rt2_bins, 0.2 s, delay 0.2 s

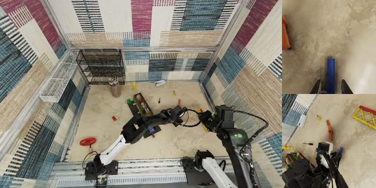R 217 -305 256, 73 0 -68, -52 -64 -56, 24. L 307 -236 29, 29 -53 -80, -87 -50 1, 30. Camera -111 61 889, 62 -2 -78, -3 -100 0

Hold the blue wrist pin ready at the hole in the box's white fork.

0 128 128 128 128 128 128 186 129 125 124 128 128 128 173
